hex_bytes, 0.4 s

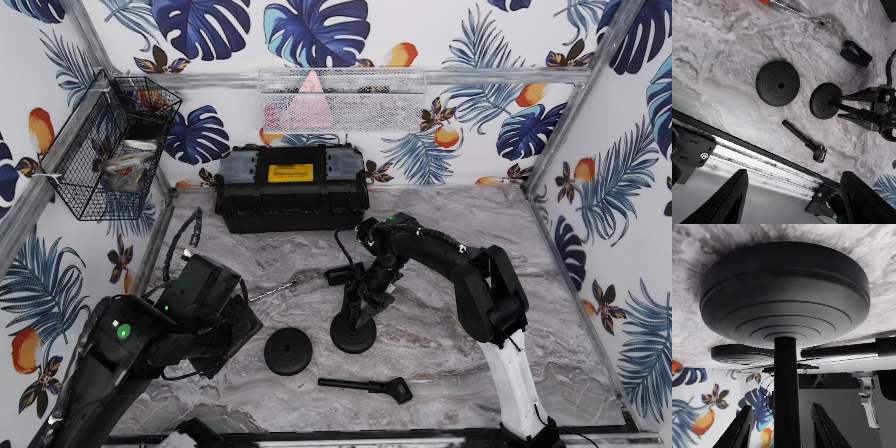R 36 803 394, -52 69 -50, 69 -1 -72, 44. L -158 611 264, 22 90 37, 70 -41 58, 67. Camera 883, 0 77 64, 100 0 0

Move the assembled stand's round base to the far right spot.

8007F98017EF7F97F9FFF80080080080080080048E
